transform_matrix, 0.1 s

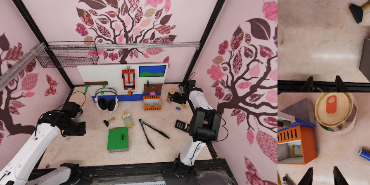R 443 -361 130, 46 30 -83, -13 -91 -40, 33. L 205 271 163, 17 1 -99, 3 -100 0, 34. Camera -73 -51 817, 66 -4 -75, -5 -100 1
right matrix: 0.877 -0.132 0.463 0.443 -0.295 -0.907 0.300 -0.361 0.380 -0.399 -0.834 0.130; gripper: 0.033
left matrix: 0.985 0.028 0.172 0.205 0.027 -1.000 0.005 0.271 0.172 0.000 -0.985 0.163; gripper: 0.034

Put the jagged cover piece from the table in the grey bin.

right matrix: 0.973 0.043 0.229 0.438 -0.009 -0.975 0.222 -0.413 0.233 -0.218 -0.948 0.096; gripper: 0.034
left matrix: 0.985 0.028 0.171 0.204 0.027 -1.000 0.006 0.271 0.172 -0.001 -0.985 0.163; gripper: 0.035
